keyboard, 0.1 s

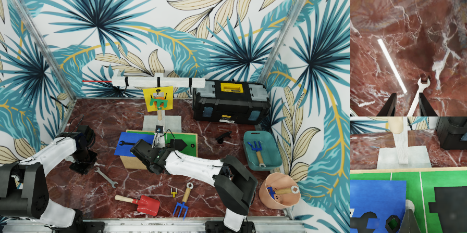R -51 743 424, 5 62 79, 100 1 -7, 0. L -383 834 346, -12 99 -4, 35 8 93, 33. Camera 896, 1 78 62, 100 -2 0

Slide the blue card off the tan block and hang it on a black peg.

R> a3
